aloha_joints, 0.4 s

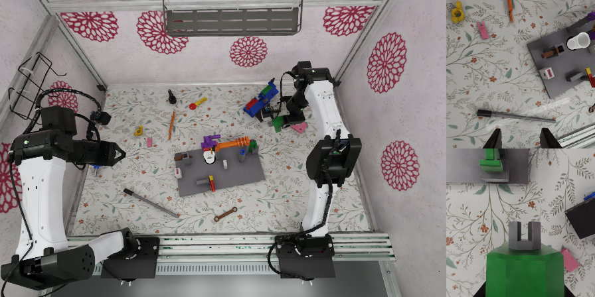R joints 2 126 124 -85 -13 -99, 430 -250 165, 5 23 -97, 98 20 9, 44. L joints 12 74 84 -82 21 19, 255 296 267, 35 -29 -89, -23 -95 22, 34. Camera -42 -35 905, 44 1 -90, -1 -100 -2
[0.214, 1.298, 1.460, -1.436, 0.366, 0.335, 0.37, 0.032, 2.202, 2.160, -1.487, -0.233, -1.735, 0.48]

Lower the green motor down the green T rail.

[0.214, 1.298, 1.460, -1.436, 0.366, 0.335, 0.37, 0.090, 2.168, 2.170, -1.581, -0.489, -1.671, 0.00]
